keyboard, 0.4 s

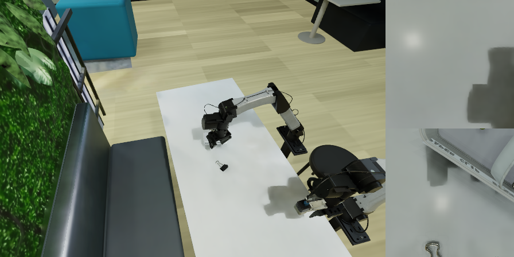R 119 898 694, -10 99 -2, 85 10 52, 67. L 413 775 292, -29 95 -9, -28 0 96, 26. Camera 979, -1 74 67, 100 1 0

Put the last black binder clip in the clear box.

R> d28 f10 s74 q9 l1 z3 L> x1
